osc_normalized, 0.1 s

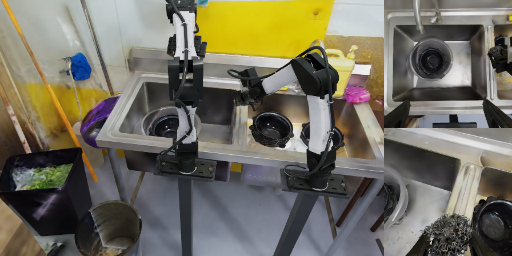R 403 46 308, 69 22 -69, 32 -95 1, 45. L 283 270 569, 49 -2 -87, -2 -100 1, 92. Camera -698 103 1085, 74 12 -66, 15 -99 0

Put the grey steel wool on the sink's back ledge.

[0.148, 0.032, 0.000, 0.000, 0.001, 0.007, 0.43, 0.000, 0.000, 0.000, 0.000, 0.000, 0.000, -1.00]
